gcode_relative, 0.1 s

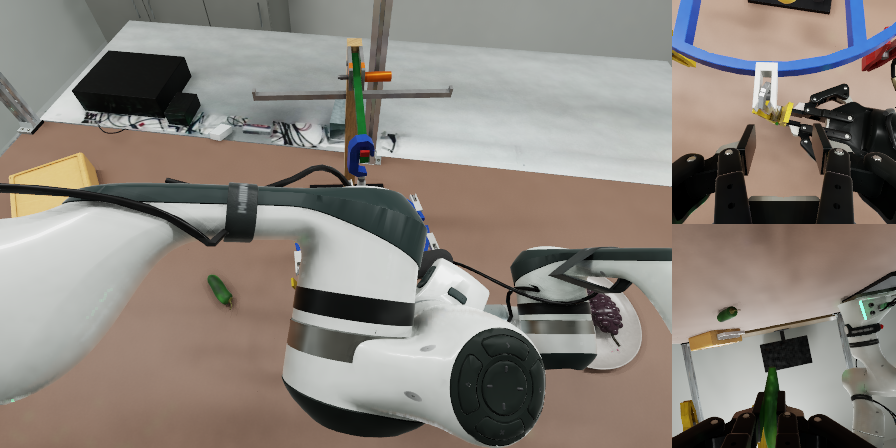R 378 -55 171, -10 98 -14, -98 -7 19, 14. L 354 -60 285, 42 13 -90, 31 -95 1, 51. Camera 147 -15 839, 56 9 -82, 15 -99 0

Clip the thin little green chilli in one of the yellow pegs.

T1 G91 G1 X1.3 Y0.8 Z-1.4 A0.0 B0.0 C0.0 S0.3
T2 G91 G1 X-7.5 Y-2.3 Z0.8 A0.0 B0.0 C0.0 S51.3
